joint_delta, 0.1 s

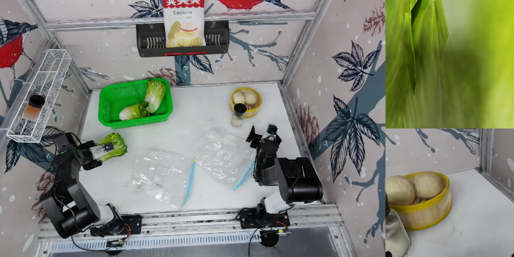R joints -2 89 11 69 14 8, 360 -352 112, 96 -25 -16, -27 -96 -10, 93. L joints 30 78 46 -31 20 97, 296 413 84, 53 -7 -85, -82 -32 -48, 68. Camera -141 -18 969, 53 -1 -85, -4 -100 -2

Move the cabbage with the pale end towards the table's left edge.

L543542520472539585459
